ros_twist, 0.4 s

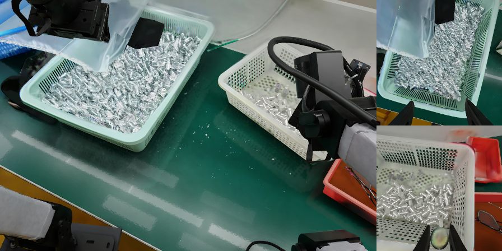R 269 -261 133, 58 -40 -71, -55 -83 1, 22. L 310 196 275, 45 -5 -89, -9 -100 1, 62. Camera -105 -29 611, 57 6 -82, 10 -99 0

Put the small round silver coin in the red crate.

right_twist: {linear: {x: -0.040, y: -0.107, z: -0.013}, angular: {x: 0.11, y: 0.14, z: -0.21}}
right_gripper: {position: 0.000}
left_twist: {linear: {x: 0.000, y: 0.000, z: 0.000}, angular: {x: 0.00, y: 0.00, z: 0.00}}
left_gripper: {position: 0.062}
